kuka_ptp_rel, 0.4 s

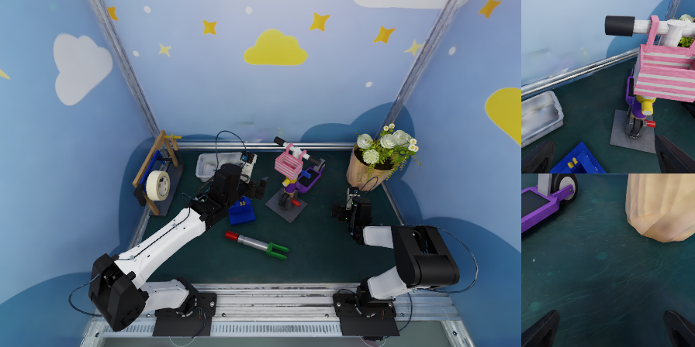R joints 0 87 24 28 9 1, 367 -328 57, 81 -15 -56, -13 -99 7, 93. L joints -37 72 61 -11 -8 -4, 344 76 296, 82 -44 -36, -47 -88 1, 94. Camera -142 54 870, 65 0 -76, 0 -100 0

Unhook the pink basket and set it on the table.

L: PTP_REL {A1 -3.57, A2 5.58, A3 7.09, A4 -1.84, A5 2.99, A6 1.27}
